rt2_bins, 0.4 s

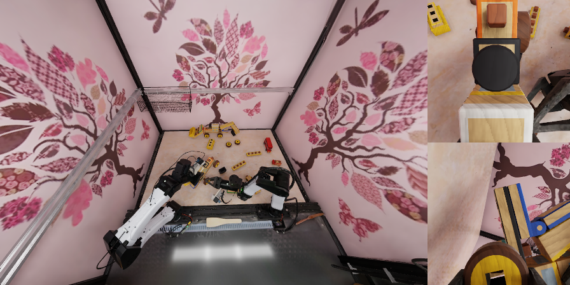R 172 99 104, 29 95 -13, -23 21 95, 51. L 195 148 187, 52 -52 -68, -71 -71 0, 31. Camera -140 80 871, 64 -3 -77, -4 -100 0

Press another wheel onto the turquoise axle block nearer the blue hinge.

0 127 128 127 135 134 128 227 126 130 127 121 122 128 255
